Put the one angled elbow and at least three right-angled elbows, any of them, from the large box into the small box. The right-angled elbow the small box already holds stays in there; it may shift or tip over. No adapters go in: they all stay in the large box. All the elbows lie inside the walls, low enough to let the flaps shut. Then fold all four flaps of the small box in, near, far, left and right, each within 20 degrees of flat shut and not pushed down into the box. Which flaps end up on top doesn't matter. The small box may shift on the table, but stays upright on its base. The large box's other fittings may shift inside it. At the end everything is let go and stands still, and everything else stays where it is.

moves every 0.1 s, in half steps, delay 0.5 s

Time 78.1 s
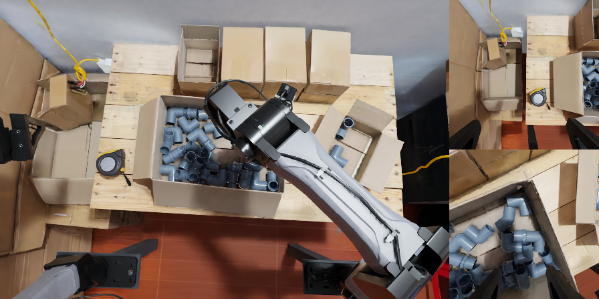C578 R522656289523594527585494448049 L414616288502587550600501496092

R505496520523526491500
R505488522523520491500
R511484523520516493500
R511482525520512493500
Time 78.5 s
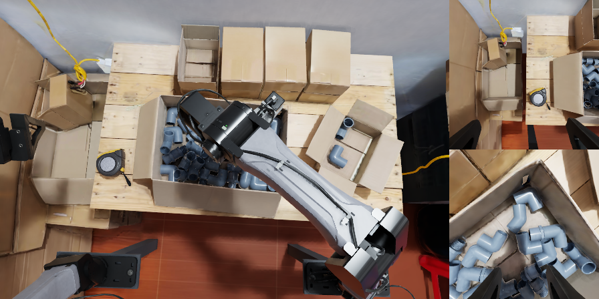C578 R516662292528591529572499431049 L414616288502587550600501496092

R513484525520510493500
R513490523521510491500
R515494521519510491500
R519498517517510489500
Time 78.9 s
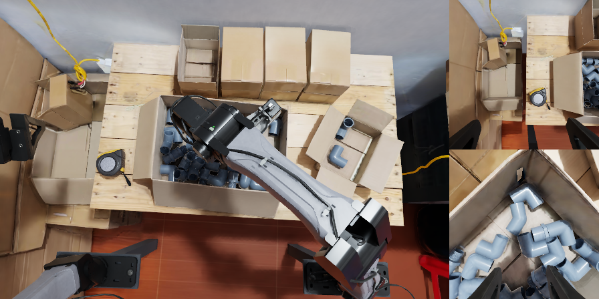C578 R514666292533590528564501423049 L414616288502587550600501496092

R519496515513508487500
R519490515513506487500
R519484515513504489500
R517480515513502489500
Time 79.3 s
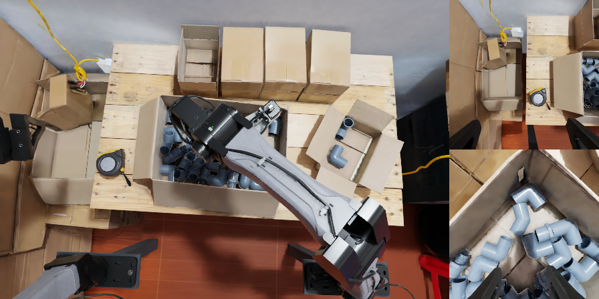C578 R514667293532590530561505421049 L414616288502587550600501496092

R517478515513502489500
R519478513513502489500
R519478513513502489500
R519478513513502489500
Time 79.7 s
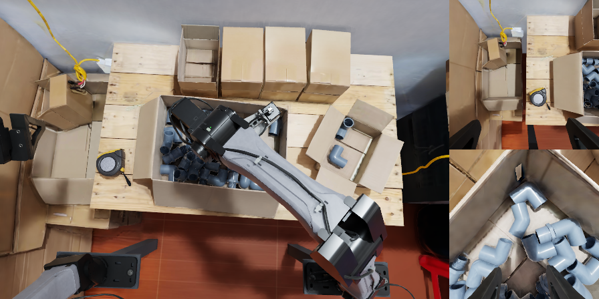C578 R514669293533589530559505419049 L414616288502587550600501496092

R519478513513502489500
R519478513513502489500
R517480511511502489500
R517480511511502491500
R515480509509502491500
R515482509509502491500
R515482509509502491500
